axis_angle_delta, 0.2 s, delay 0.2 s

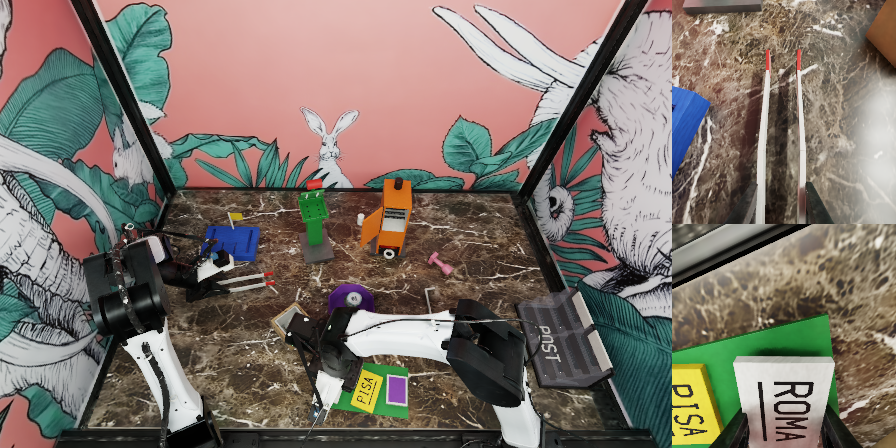R 144 54 26, 1 3 -100, 37 93 3, 49. L 371 340 36, 20 -67 -72, -97 -25 -4, 32. Camera -129 65 887, 64 -1 -77, 0 -100 2

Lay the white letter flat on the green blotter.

right position: -0.2 -0.8 -0.7; rotation: -0.96 -0.01 -0.26 1.6; gripper: 3.9
left position: -1.8 -1.1 -2.1; rotation: -0.77 0.63 0.09 5.8; gripper: 3.0
